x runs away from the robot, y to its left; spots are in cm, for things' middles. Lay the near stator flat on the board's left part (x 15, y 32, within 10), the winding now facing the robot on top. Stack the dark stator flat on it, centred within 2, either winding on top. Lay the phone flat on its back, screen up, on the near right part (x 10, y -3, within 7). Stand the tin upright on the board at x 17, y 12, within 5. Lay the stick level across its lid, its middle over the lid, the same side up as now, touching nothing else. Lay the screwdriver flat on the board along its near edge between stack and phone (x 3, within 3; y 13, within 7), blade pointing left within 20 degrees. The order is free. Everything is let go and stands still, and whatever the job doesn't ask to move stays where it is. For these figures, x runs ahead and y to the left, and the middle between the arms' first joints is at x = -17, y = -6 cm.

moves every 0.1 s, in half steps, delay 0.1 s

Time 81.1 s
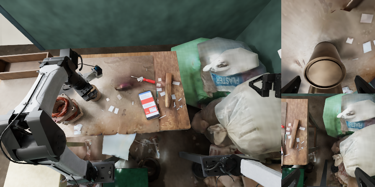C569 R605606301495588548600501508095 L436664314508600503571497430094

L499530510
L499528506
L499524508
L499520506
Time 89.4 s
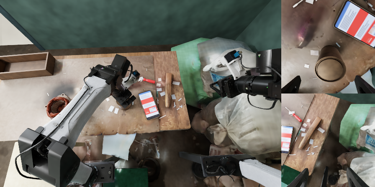C569 R577630313472585545589505546064 L479653305508599511571502430094

R424542543511468507492 L436448450502470498500
R424544539511468507494 L428458449506462497500
R424546539511468507492 L424472447505458494500
R422546537511468507495 L424478453507456495500
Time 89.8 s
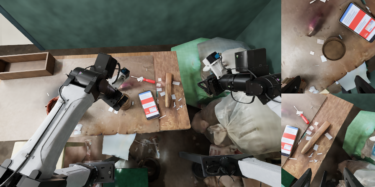C569 R566638318464583542581505558053 L469642299509598520581504441094

R420546537511466507493 L428478457507456495500
R421546535511466509495 L428478457509456493500
R421546535511466509495 L429476459511456493500
R421548533509466509500 L427478459509456493500
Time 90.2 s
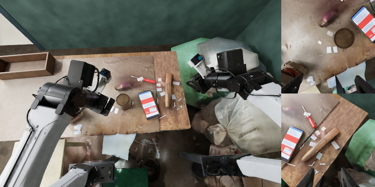C569 R556646323456581539571505570046 L458635293508595531592505461094

R421548533509466507500 L431478460509456493500
R419544533511466509500 L431480462509458491500
R418534537513466509500 L431482460509458491500
R416526541515466511500 L431482460509458491500
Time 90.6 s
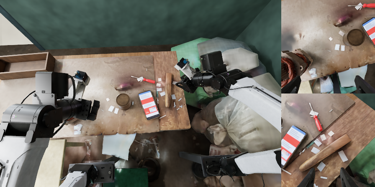C569 R546657326450580531560506580045 L445627287502591542598506483094

R416526543515466511500 L435482460509460489500
R416530539513464511500 L439482462509462487500
R438518524511474509500 L464496475503474488500
R442516521509474509500 L489510489497488490500
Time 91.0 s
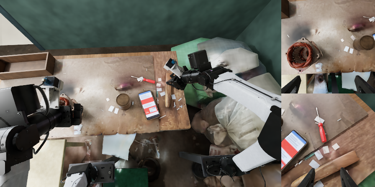C569 R535663332443578527548505588045 L434621281493586550600504506094

R446514517509476509500 L506518501493498489500
R444518523507476509500 L508518505493500491500
R457518512505482507500 L507518507495500491500
R461516507504484504500 L505518507495500493500
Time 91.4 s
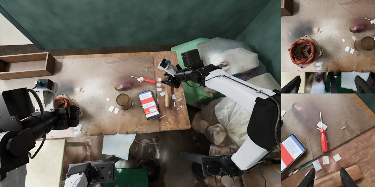C569 R530667335439576524540503591045 L434621280495587550600503506094

R465510507503484506500 L503516506495498493500
R463510511503484506500 L502512504
R467512507503486506500 L502508502
R470514503502486504500
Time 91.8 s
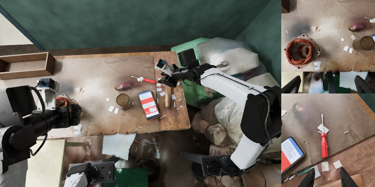C569 R527668337438575522536502593045 L435623281497588548600500507094

R470512501502486504500
R469510505502488504500
R472512501500488504500
R476510498500490504500
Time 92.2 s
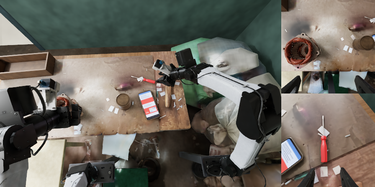C569 R524670338437574521533501594045 L435623281497588547600500507094

R480508496500492504500
R484506495498492504500
R486506495498494504500
R486506495498494504500
